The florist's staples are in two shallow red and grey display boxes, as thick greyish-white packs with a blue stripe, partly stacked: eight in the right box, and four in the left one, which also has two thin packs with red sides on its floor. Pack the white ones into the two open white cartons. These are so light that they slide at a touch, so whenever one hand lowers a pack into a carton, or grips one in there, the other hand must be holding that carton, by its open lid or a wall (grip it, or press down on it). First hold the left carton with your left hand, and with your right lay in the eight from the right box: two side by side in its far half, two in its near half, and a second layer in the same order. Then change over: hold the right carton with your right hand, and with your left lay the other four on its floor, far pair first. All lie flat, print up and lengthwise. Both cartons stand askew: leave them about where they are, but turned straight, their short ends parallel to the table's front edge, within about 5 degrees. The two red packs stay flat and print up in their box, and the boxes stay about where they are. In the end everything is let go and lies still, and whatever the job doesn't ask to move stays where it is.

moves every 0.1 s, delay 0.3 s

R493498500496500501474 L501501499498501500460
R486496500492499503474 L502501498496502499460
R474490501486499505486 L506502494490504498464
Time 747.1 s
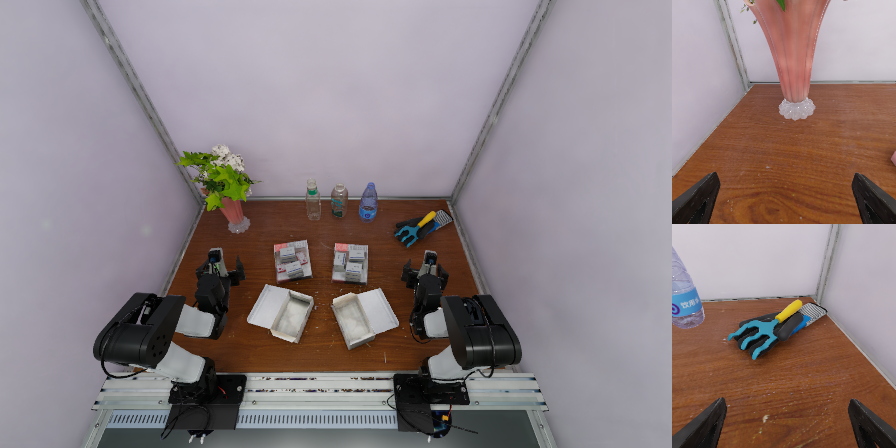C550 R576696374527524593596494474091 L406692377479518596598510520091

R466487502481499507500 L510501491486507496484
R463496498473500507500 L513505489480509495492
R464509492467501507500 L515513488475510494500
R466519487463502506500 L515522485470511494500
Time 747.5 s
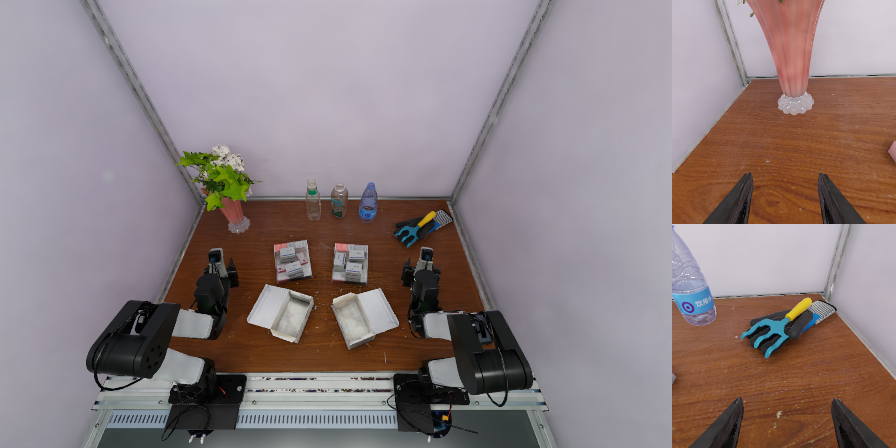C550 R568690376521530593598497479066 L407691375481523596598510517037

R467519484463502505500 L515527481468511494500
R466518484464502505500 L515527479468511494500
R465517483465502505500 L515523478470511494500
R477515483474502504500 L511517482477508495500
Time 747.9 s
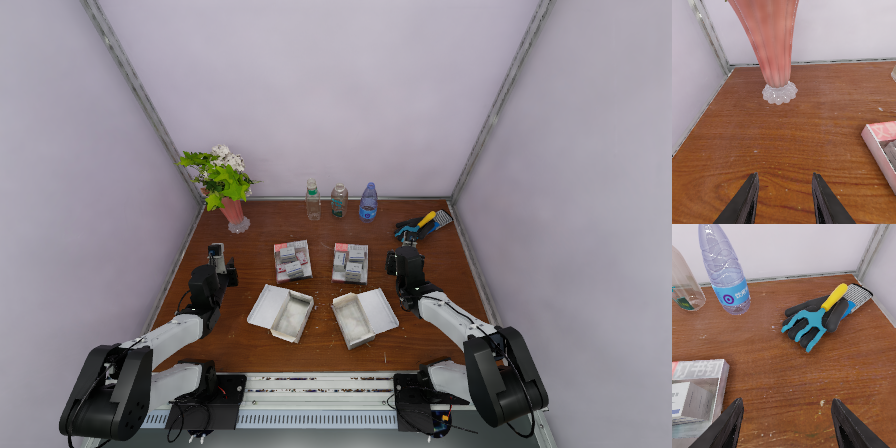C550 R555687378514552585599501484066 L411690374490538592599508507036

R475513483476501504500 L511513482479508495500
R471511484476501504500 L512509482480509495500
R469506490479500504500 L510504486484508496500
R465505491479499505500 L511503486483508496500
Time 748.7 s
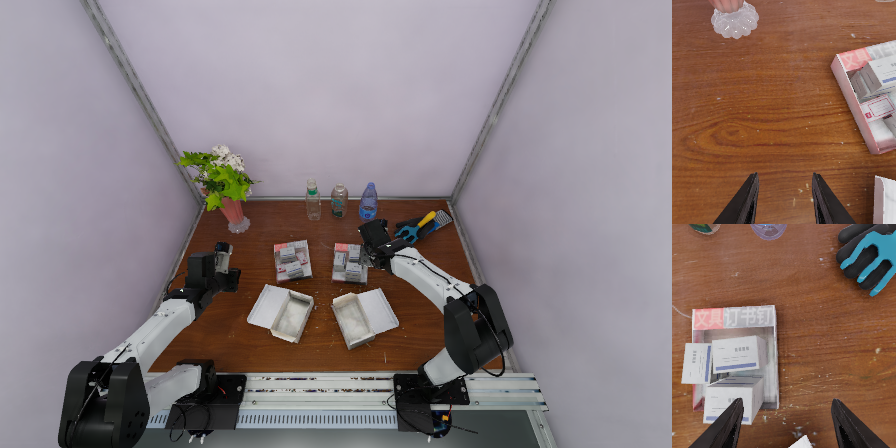C550 R531691377504587550599504485066 L417696365509574567599498489036

R471508489481499504500 L510504485483508496500
R483506488486500502500 L511504484482509496500
R497504485491500500500 L512504481480510495500
R501500490495501499500 L513504480476511494500
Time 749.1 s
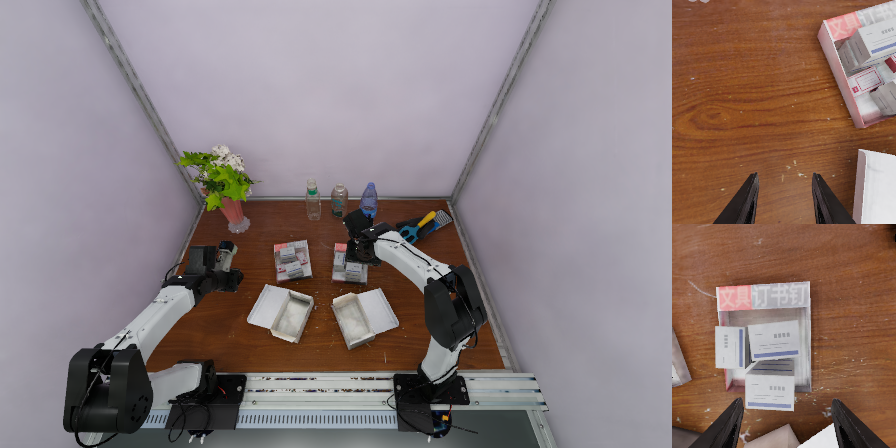C550 R521693377498593536599508485066 L419698363515583554598493483036

R500498494497501499500 L514504479475511493500
R500498496 L513504477474511493500
R500498497 L512504476473512493500
R499498498 L514504474474511493500
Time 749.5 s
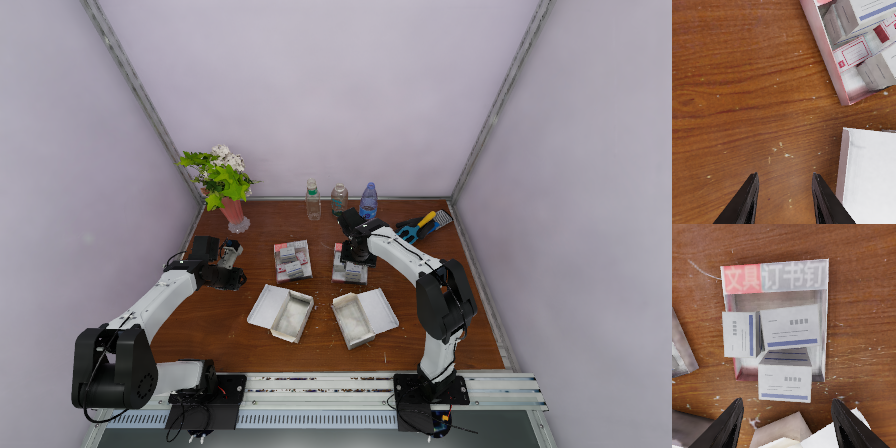C550 R518695375496596528598508485066 L423699360523591534596485476036

R499500498 L515504473477510493500
L516503472480509494500
L514502475483507495500
L514501480487506495500
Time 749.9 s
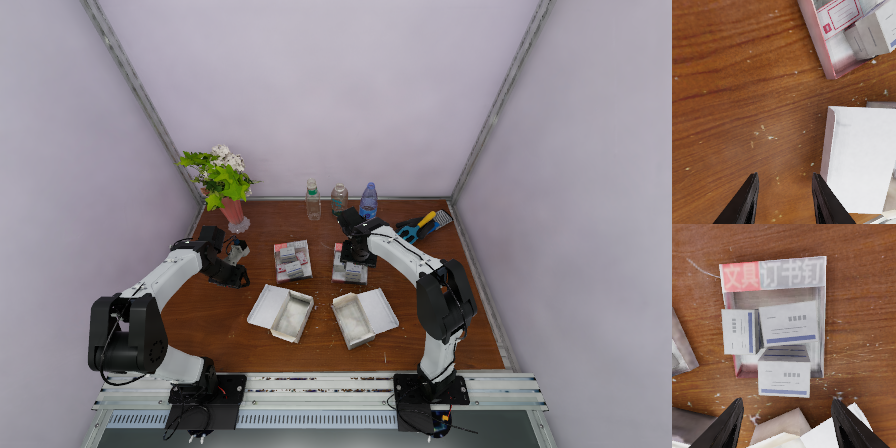C550 R518694374497596527598508484066 L426701356529595511593474472036

L512500483489505496500
L511500484490504496500
L511500486490504496500
L511500486490504496500
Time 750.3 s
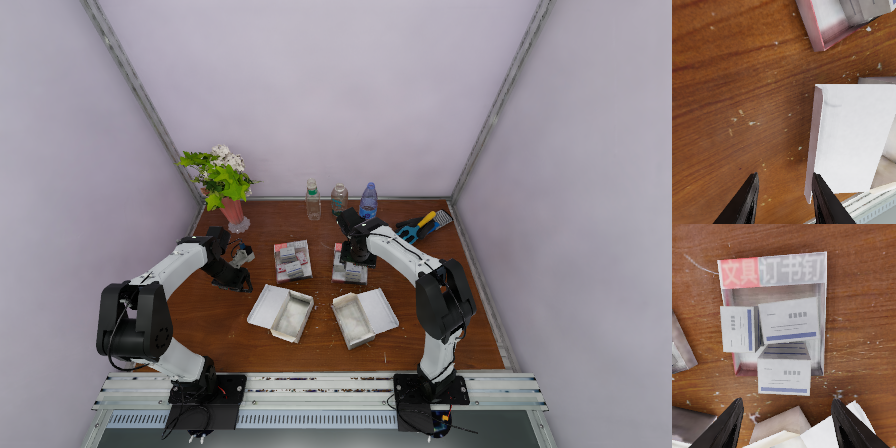C550 R518695373497596526598507484066 L428703352532595498590469471036

L510499488492503497500
L508498490493502497500
L506496491495502497500
L504496492495501498500
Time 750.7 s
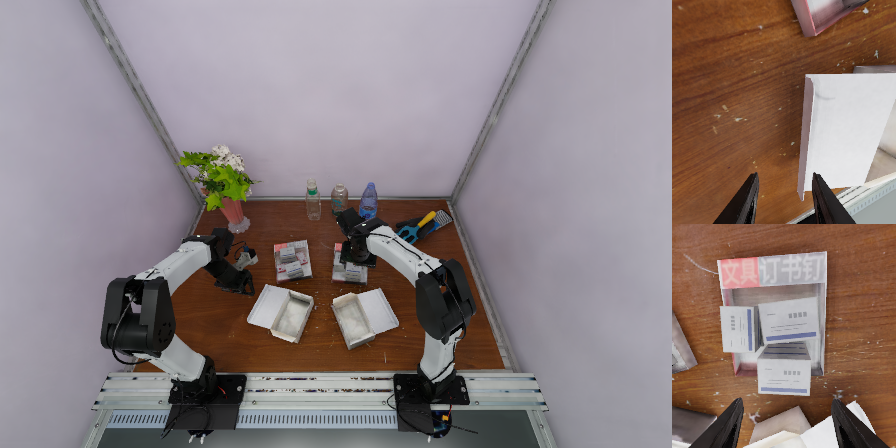C550 R518695373497596526598507484066 L430704350533594491589466470036

L504496492495501498500
L504496492495501498500
L504497493496501498500
L503498495497501499500
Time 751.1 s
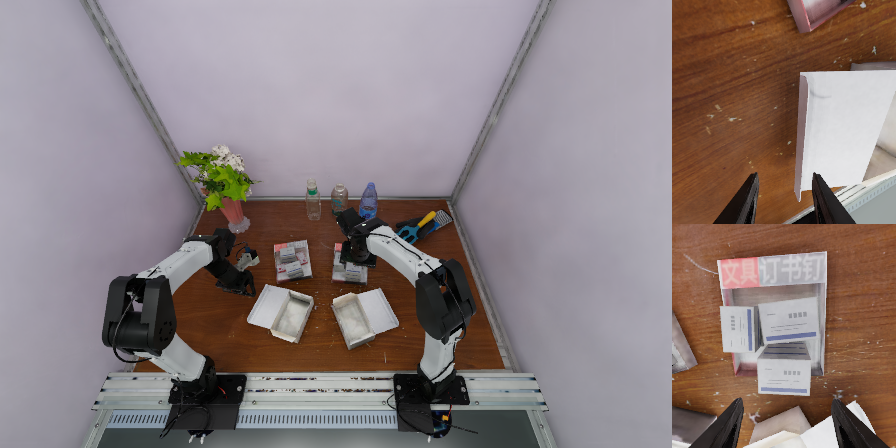C550 R518695373497596526598507484066 L431704349533594490589465470036

L501499497
hold
hold
hold
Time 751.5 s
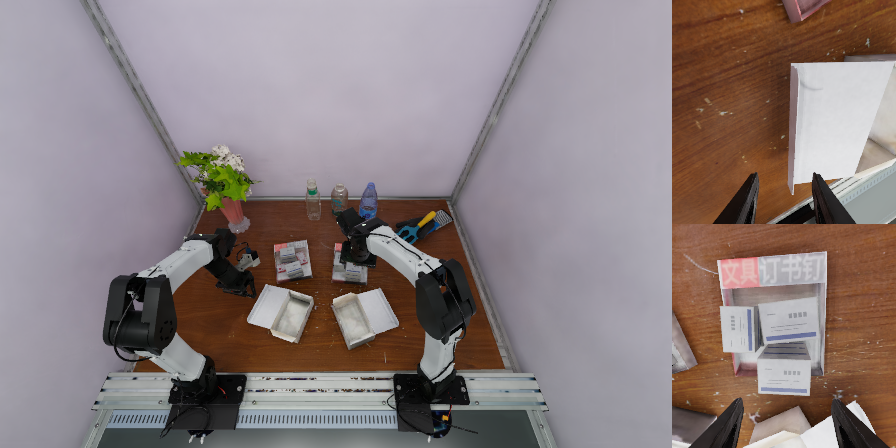C550 R518695373497596526598507484066 L432703348535593486588463471036

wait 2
L504507500
L508513500
L510518499
L509521497
L507519498
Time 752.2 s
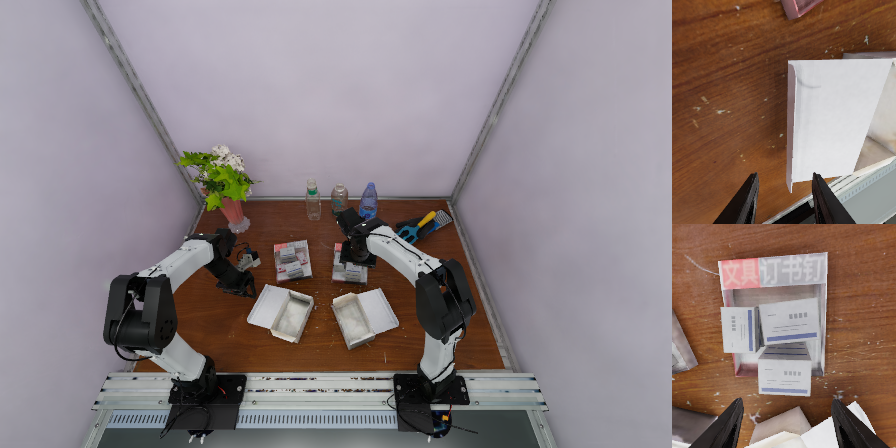C550 R518695374497596526598507484066 L432703348535593486588463470036

L505515500
L504513501
L503513500
L503514499
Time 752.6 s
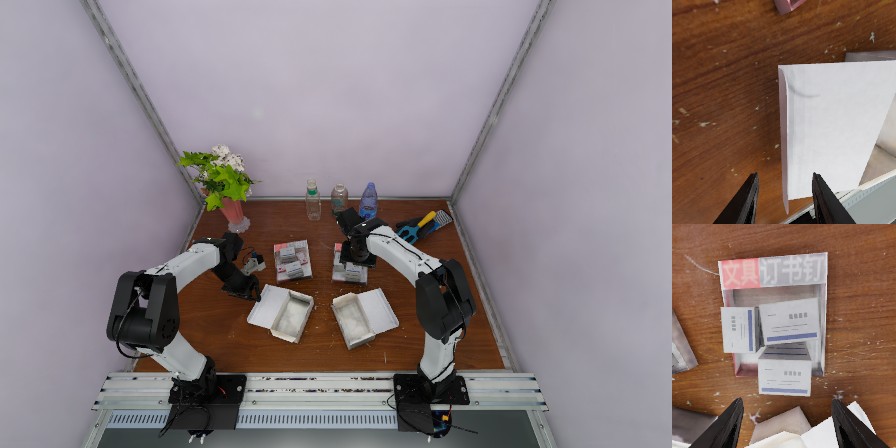C550 R518695374497596526598507484066 L435708347534593485588463469036

L504514498
L504513498
L503510498
L501507499
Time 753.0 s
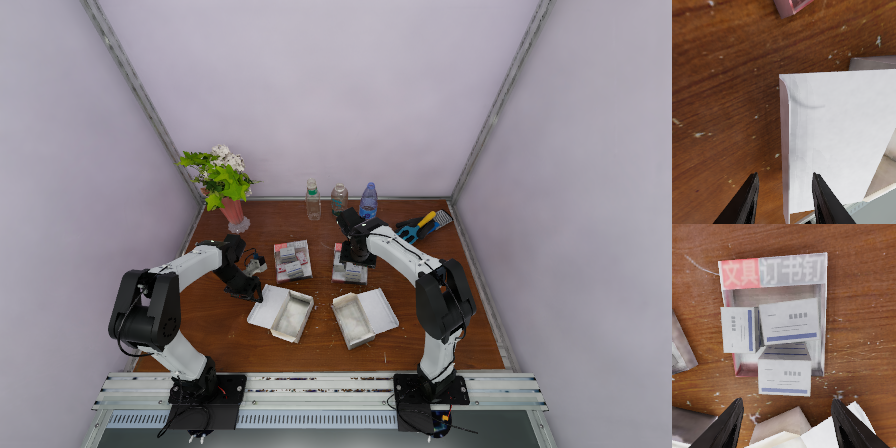C550 R518695374497596526598507484066 L436711347534593486588463469036

L500505499
L500505498
L500505498
L500505498
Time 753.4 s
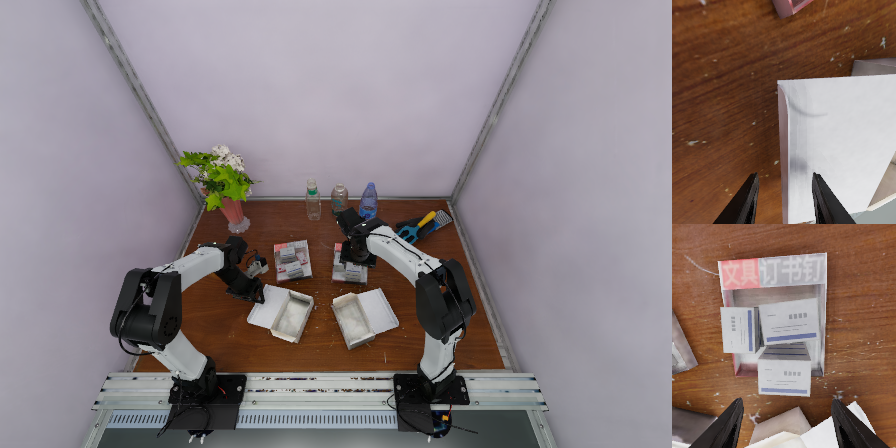C550 R518695374497596526598507484066 L437712347534593486588463469036

L500504498
L500503499
hold
hold
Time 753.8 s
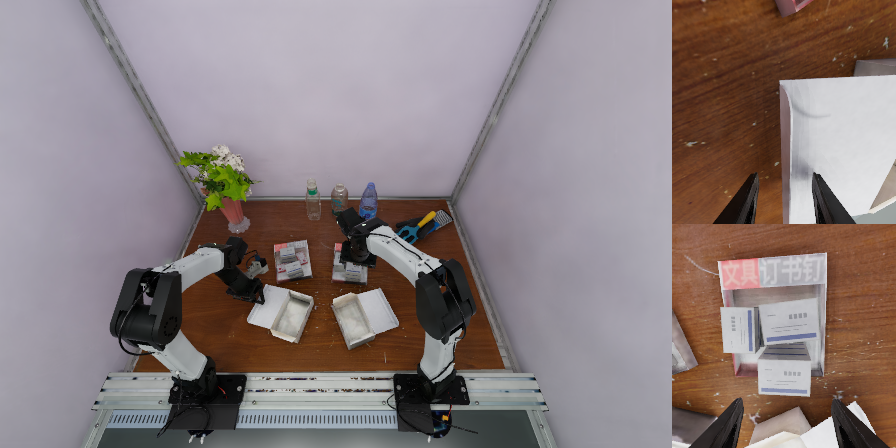C550 R518695374497596526598507484066 L437713346534593486588463470036

hold
hold
hold
L500500499500500499463
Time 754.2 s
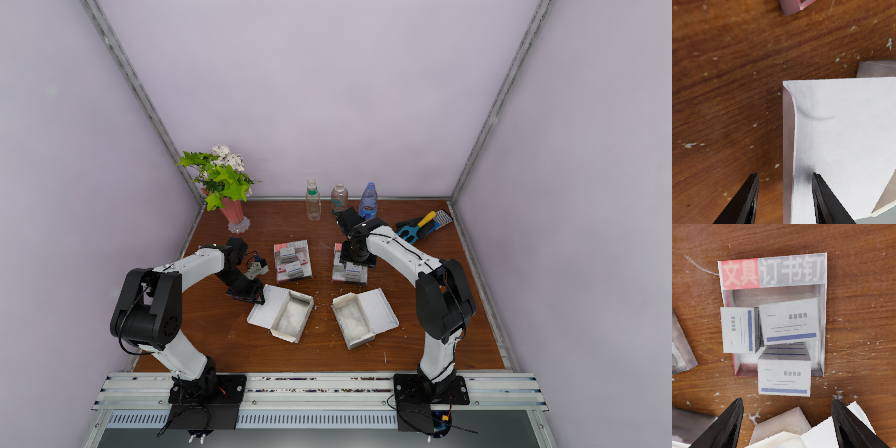C550 R518695374497596526598507484066 L437713347534593487588463471036

L500500499500500499463
L500500499500500499485
hold
hold
hold
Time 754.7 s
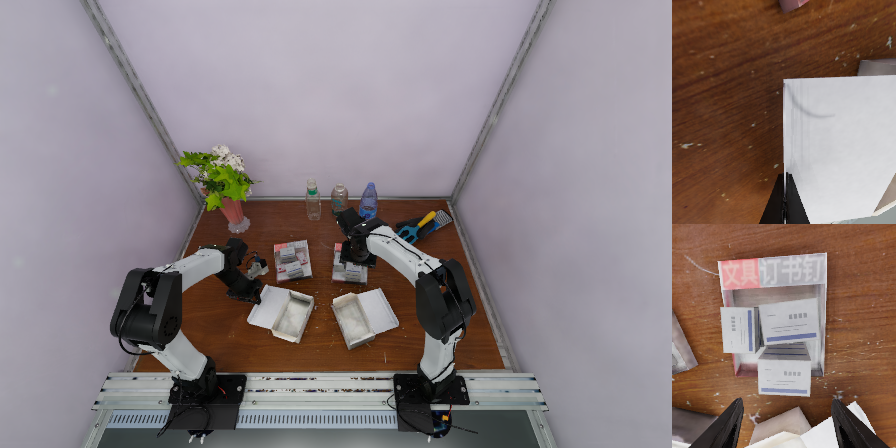C550 R518695374497596526598507484066 L437713346535593486588462471001

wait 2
L500493500
L500487500
L499485498500498497500
L499483497499496494500
L498484495499493490500
L497487493498491487500
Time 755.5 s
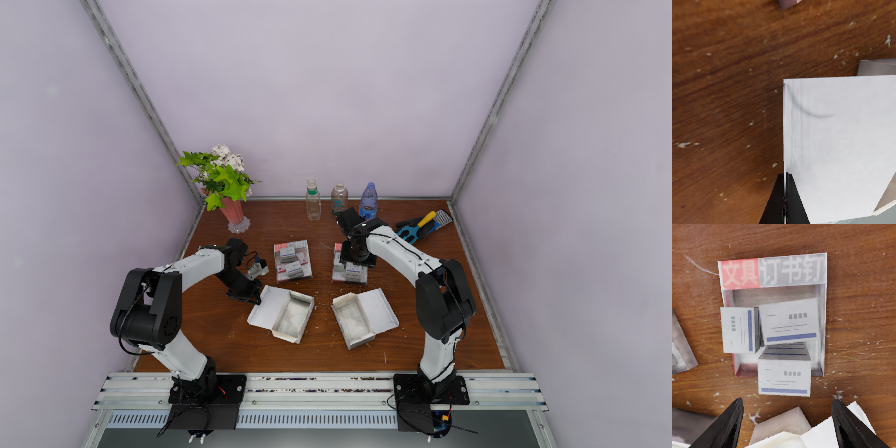C550 R518695374497596526598507484066 L437713345536592485588461471001

L498491489497490484500
L499493486497490482500
L501493486498490480500
L502492488500489480500
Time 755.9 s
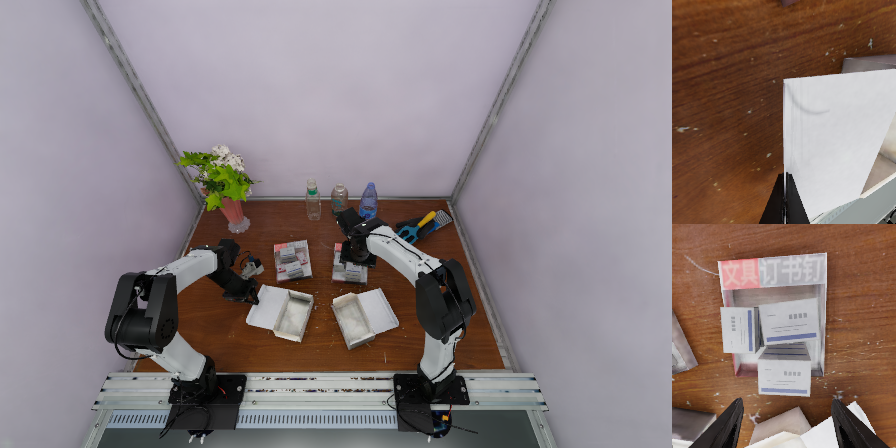C550 R518695374497596526598507484066 L436711344545588487586453479001

L503491491502490480500
L504491493503490481500
R499504500498499500500 L503494496504492484500
R499508500497499499500 L502496498504494487500
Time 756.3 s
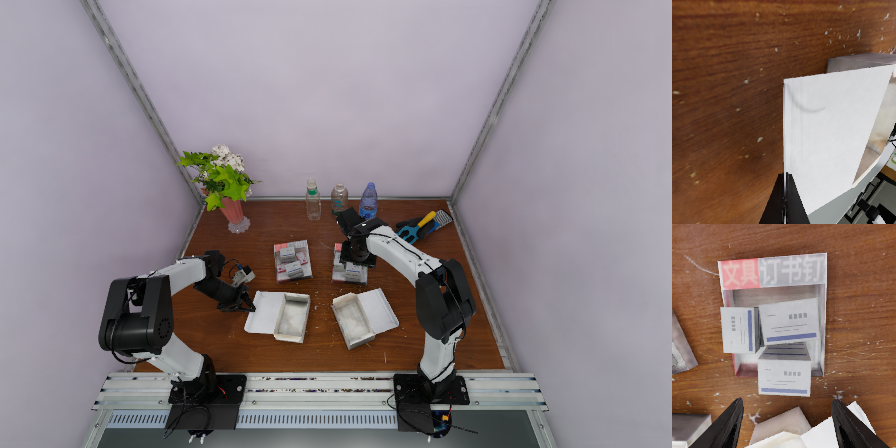C550 R518695374497596526598507484066 L434711338564576489576436496001

R498510500497499499500 L501497501505496490500
R498512498496499498500 L500499503504497493500
R498511498496499498500 L499500503503499495500
R497511498495499498500 L498502503502500497500
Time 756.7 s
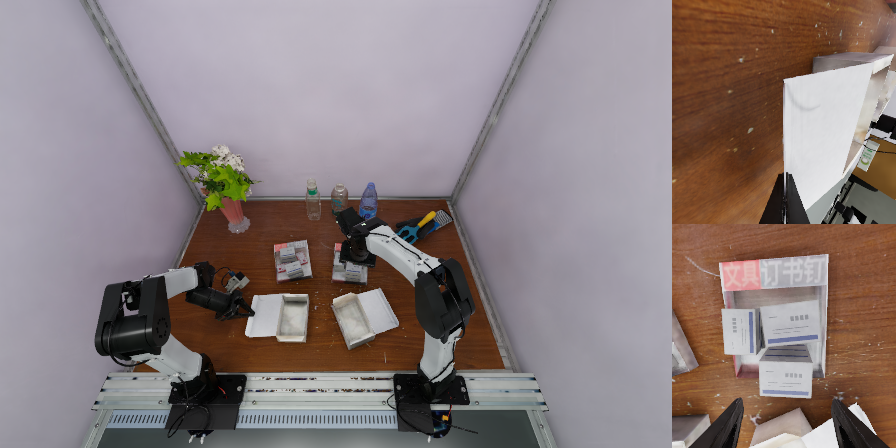C550 R518695374497596526598507484066 L434711336573568494568427501001

R497511497495499498500 L497503502
R498509496495499498500 L498502502
R499507494496499499500
R499504494497499499500
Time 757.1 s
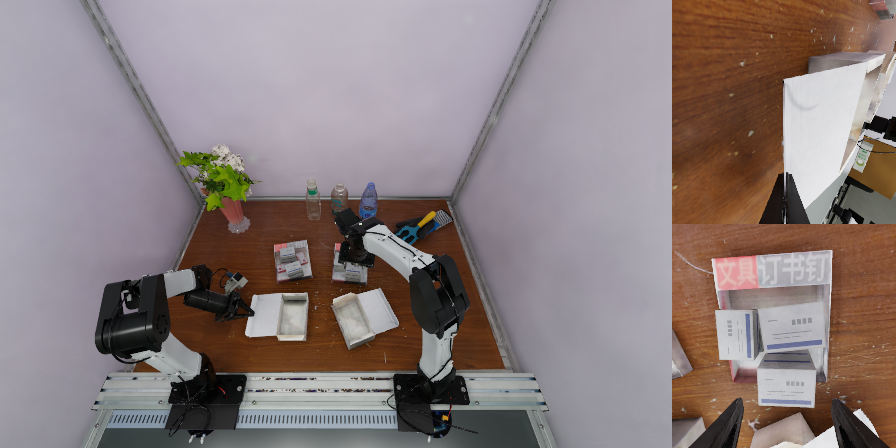C550 R517698375499597524599505484066 L434712336576565497565424501001

R499503494
R499503494
R499503495
R499503495
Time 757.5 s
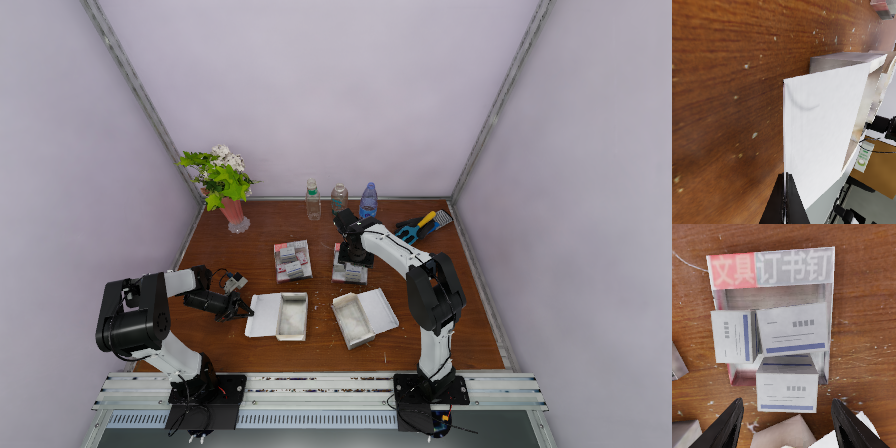C550 R517699375500597522599504484066 L434712336576565497565424500001

R500503496
R500502498
R500502499
R500502499
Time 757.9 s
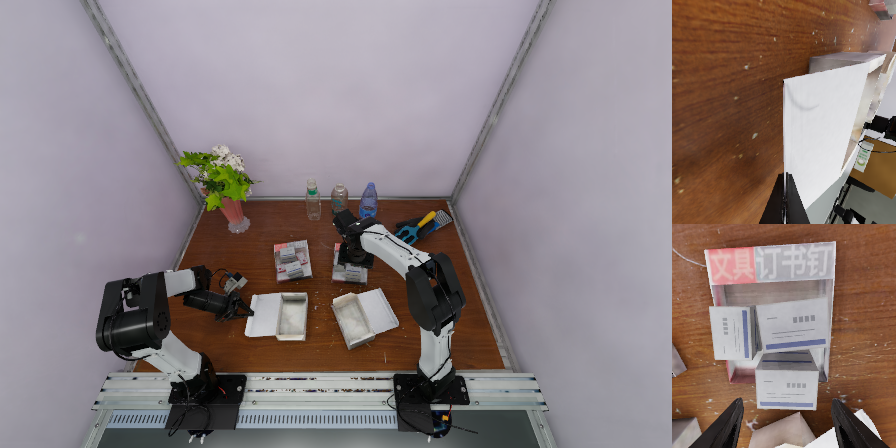C550 R517699374500598521599503484066 L434712336576564497564424500001

hold
hold
hold
R500505500499500500500
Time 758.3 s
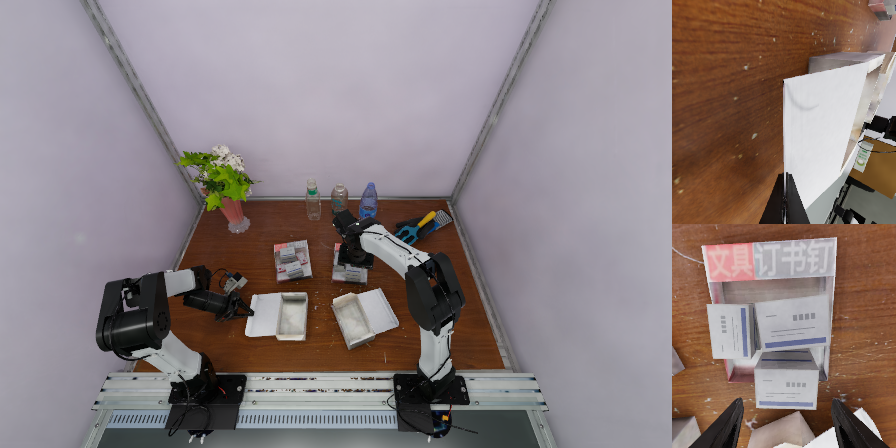C550 R517700374500598520599503485066 L434712336577564498564423500001

R499509499498500500500
R499513499497500499500
R500514500497500499500
R500512501
R500510501499500499500
R500509502499501499500
R500508501
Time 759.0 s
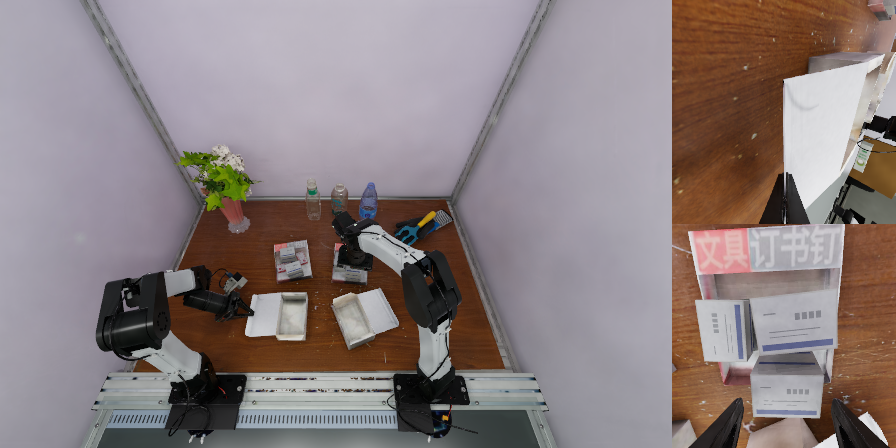C550 R517703373501599517599501485066 L434712336577564498564423500001

R500508501
R500505502
R500503502
R500503501
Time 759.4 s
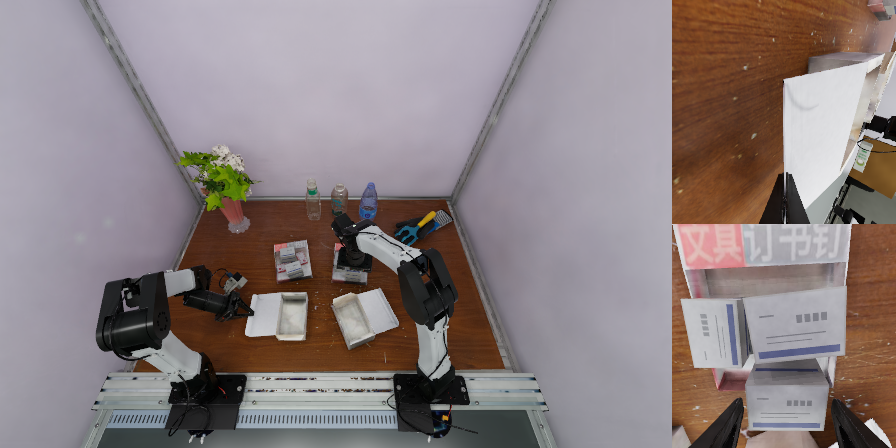C550 R517706373502599514599500485066 L434712337577564498564423500001

R501503500
R501503500
R501503499
R501503499
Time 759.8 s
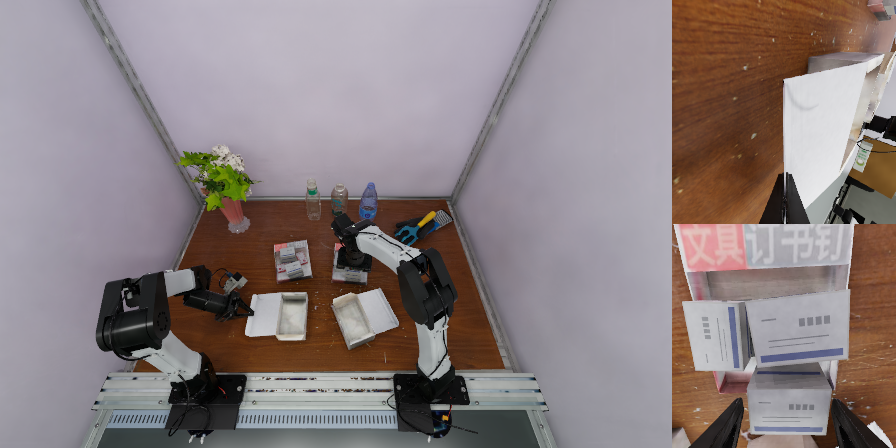C550 R516706374502599515599501485066 L434712337577564498564423500001

R501502499
hold
hold
hold
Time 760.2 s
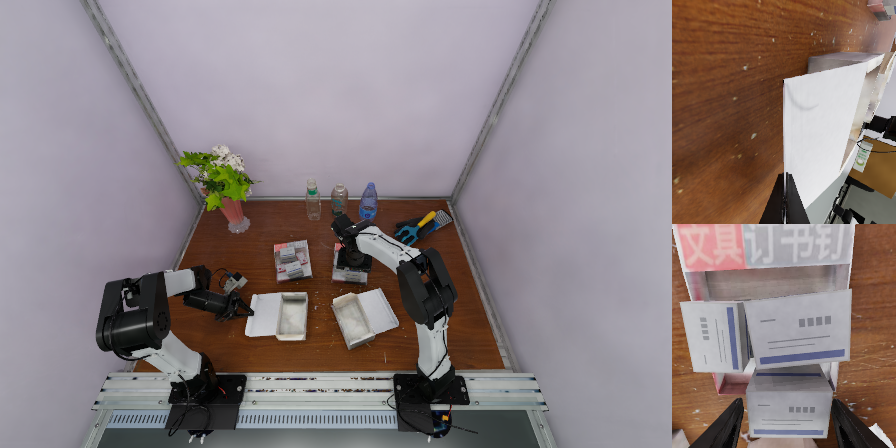C550 R517707374502599515599501484066 L434712337577564498564423500001

R501500500499500499479
R501500500499499499479
R501500500499499499488
hold
hold
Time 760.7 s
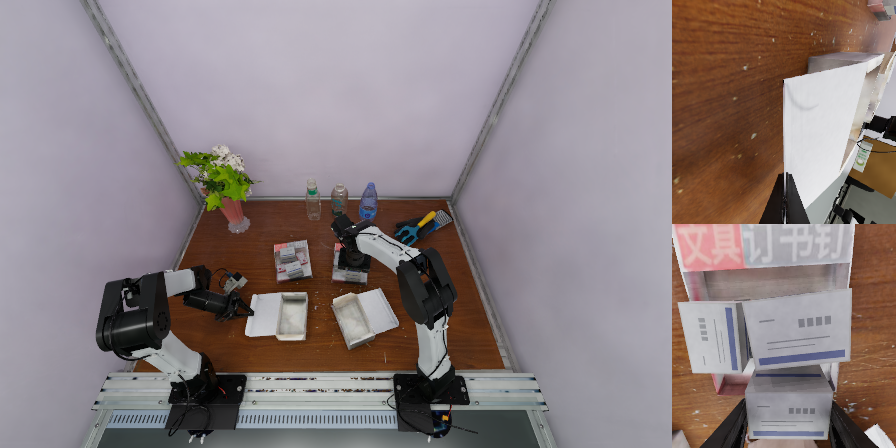C550 R517707374502599515599500484048 L434712337577564498564423500001

R500498501
R500492501502500501481
R500486501503500502490
R500475501506500503490
R500463501508500505490
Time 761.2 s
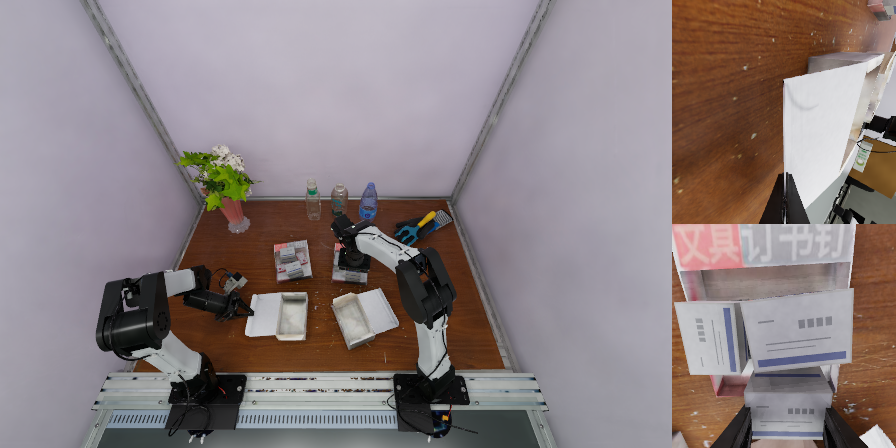C550 R517708374502599515599500484047 L434712337577564498564423500001

R499458501508494504490
R498457501508487503490
R493461498507480502490
R488465495506476501490
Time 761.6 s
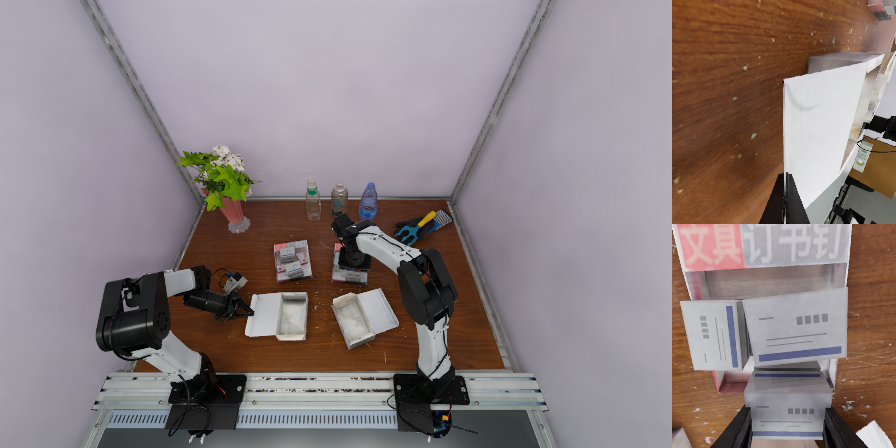C550 R517704373501599517599501485047 L434712337577564498564423500001

R484471492506473500490
R481474492506472501490
R476479489506471501490
R472483487505472502490
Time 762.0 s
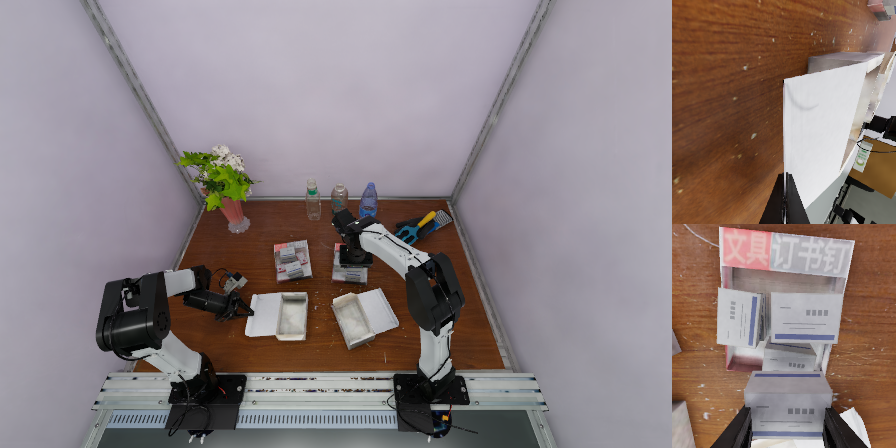C550 R516698373500598519600500501047 L434712337577564498564423500001

R466486484506471502490
R463487482506471503490
R463489483506472503490
R464490483505473503490
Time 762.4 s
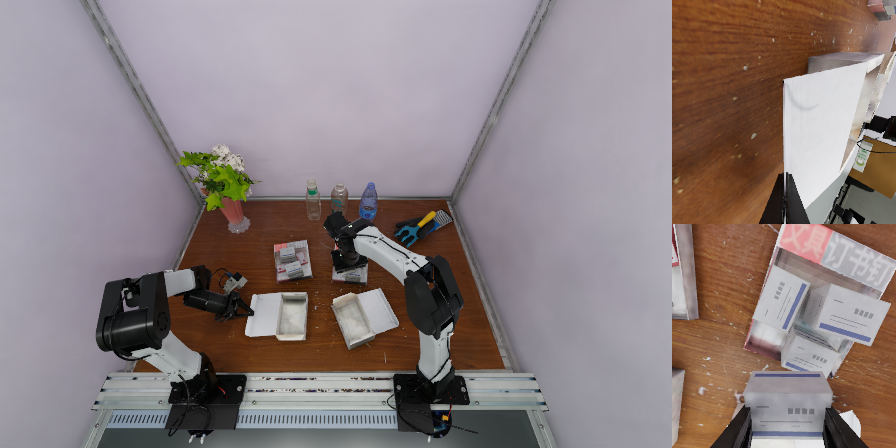C550 R508697368497598519595497532048 L434712337577564498564423500001

R465492483505473503490
R464494483505473502490
R463495484505472502490
R462497484504472502490
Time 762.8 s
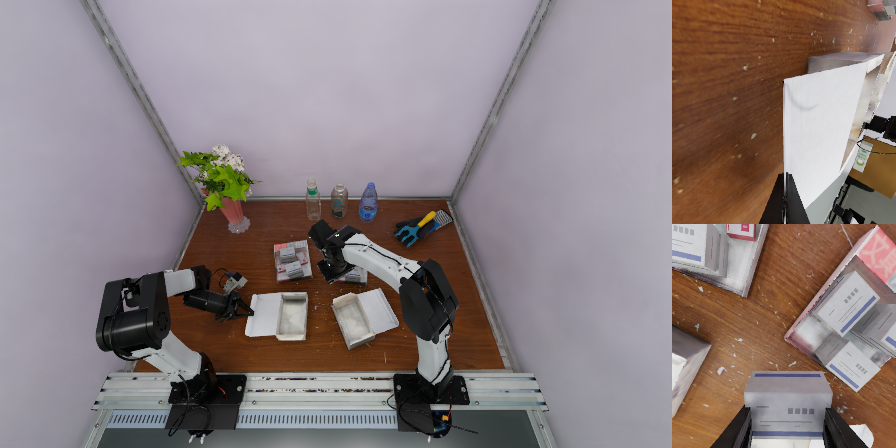C550 R498697363493598520584495554047 L434712337577564498564423500001

R461499485504473502490
R460499486504473502490
R460498485503473502490
R460497485503472502490
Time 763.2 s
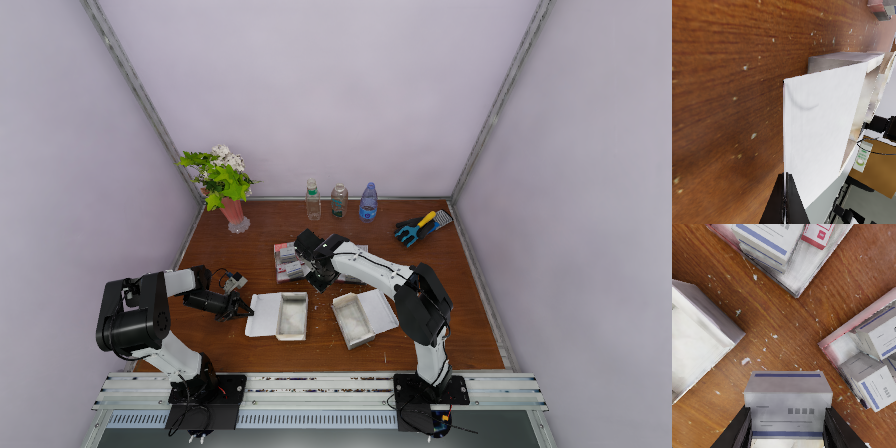C550 R488697356489597520564491577048 L434712337577564498564423500001

R460497485503472502490
R463498484503474502490
R472498488502480502490
R477498489501481502490
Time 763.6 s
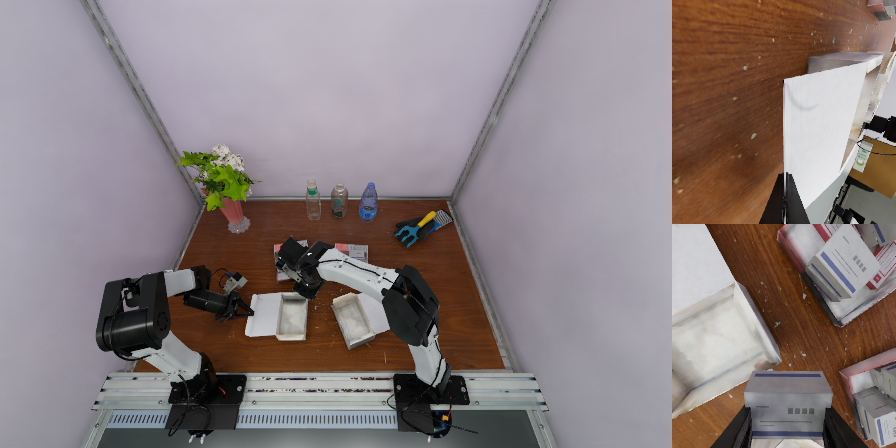C550 R476699351486597519541488591048 L434712337577564498564423500001

R479497492501482502490
R480497492501483502490
R482499491500485502490
R485501491500487502490
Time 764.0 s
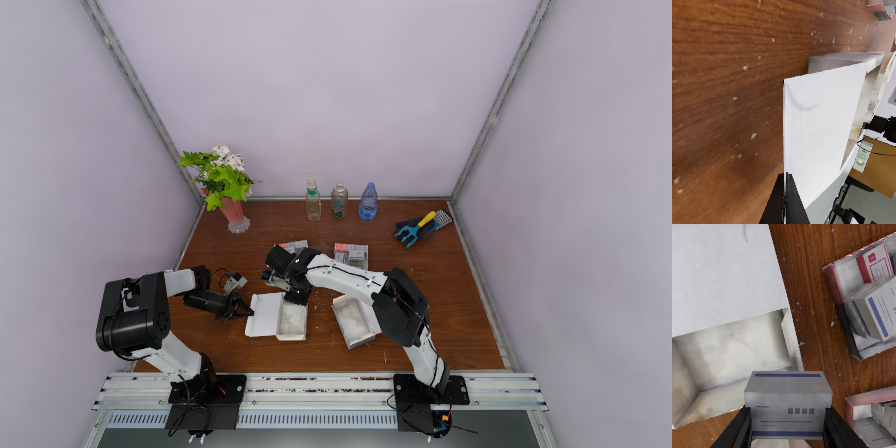C550 R470700348484597518522486597048 L434712337577564498564423500001

R487501493499490502490
R486500494499491503490
R485500494499492503490
R485499493500492503490
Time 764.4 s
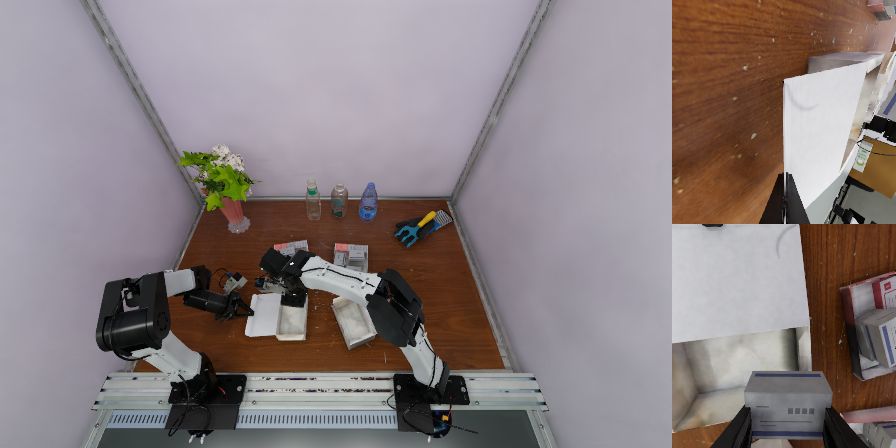C550 R467701346484597516510485598048 L434712337577564498564423500001

R487498494500493504490
R489497496499495504490
R491495498499497504490
R492495499499498504490
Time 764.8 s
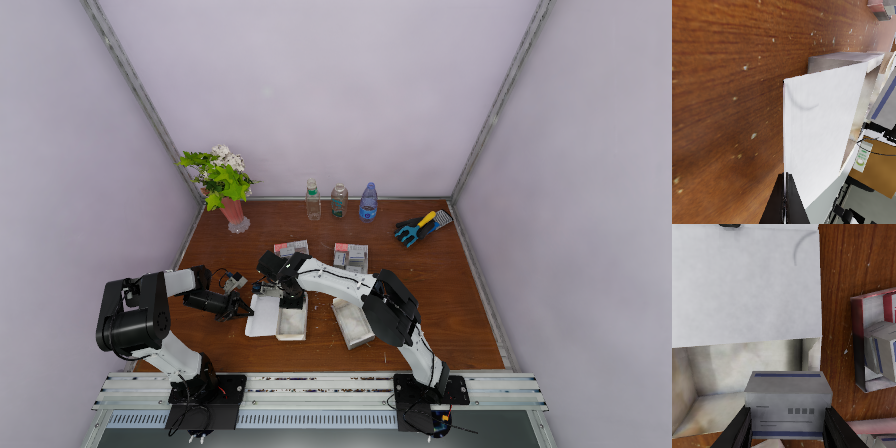C550 R465703345484598515503485599048 L434712337577564498564423500001

R492495499499499504490
R492495499499499504490
R493495499499499504490
R495497499500499503490
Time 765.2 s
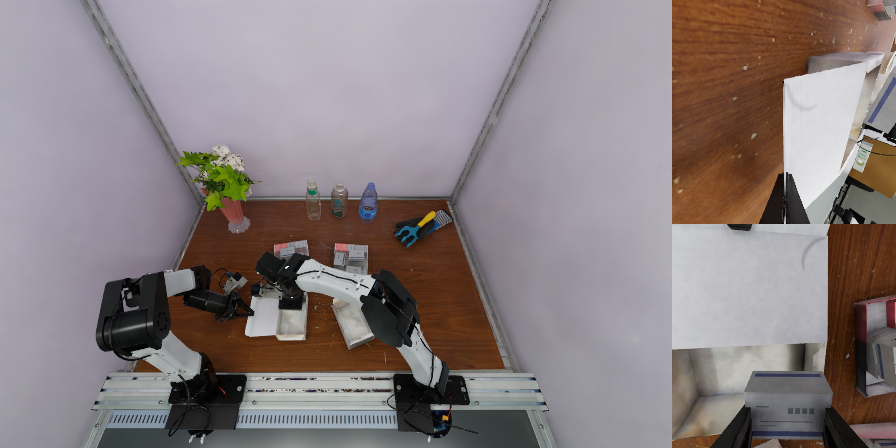C550 R464703345484598515501485599048 L434712337577564498564423500001

R497498500
R498498500
hold
hold
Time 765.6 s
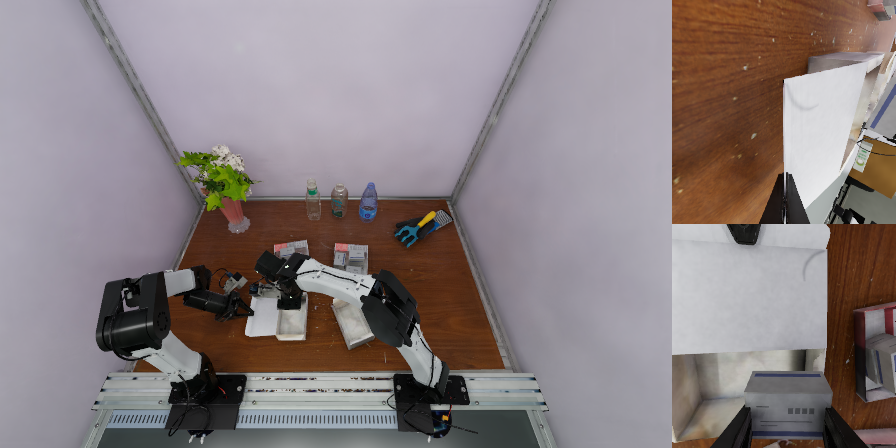C550 R462703344481597514501486599048 L434712337577564498564423500001

hold
R500508499499501499508
R499516499498501498500
R498524499497501497500
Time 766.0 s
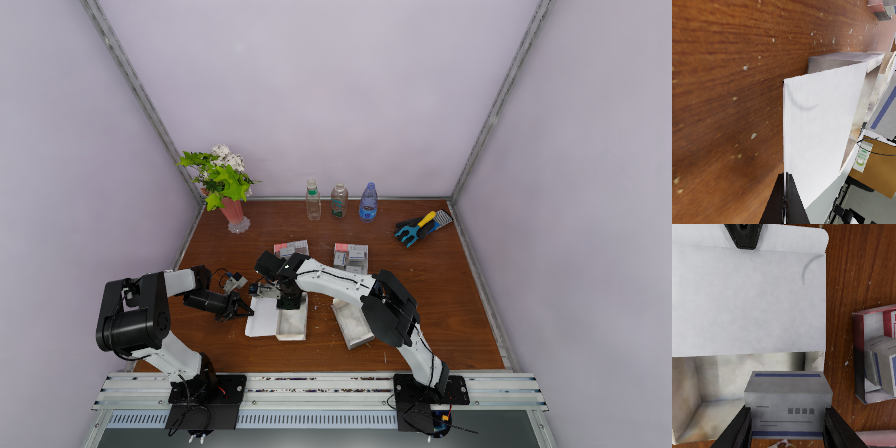C550 R462703344480597514501486599048 L434712337577564498564423500001

R498532499496501496500
R498534499496501496500
R498529499496501497500
R498521499497501499500
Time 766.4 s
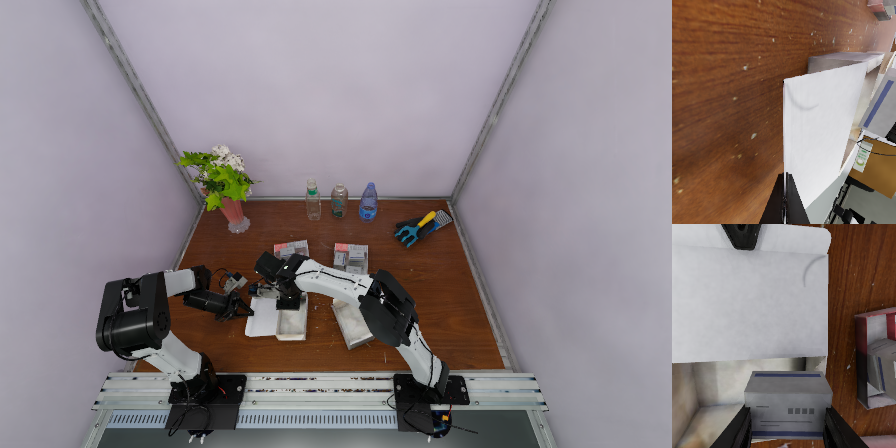C550 R461707345482597513500487599048 L434712337577564498564423500001

R498518499497501499500
R499516499
R500518499498502498500
R501518499498502498500
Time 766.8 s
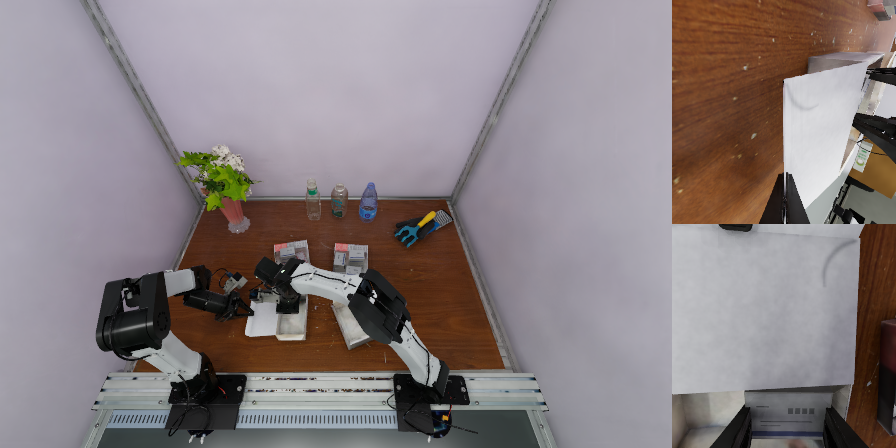C550 R460713345483598510500489599048 L434712337577564498564423500001

R500518499498502499500
R499517499
R499516499
R499515499
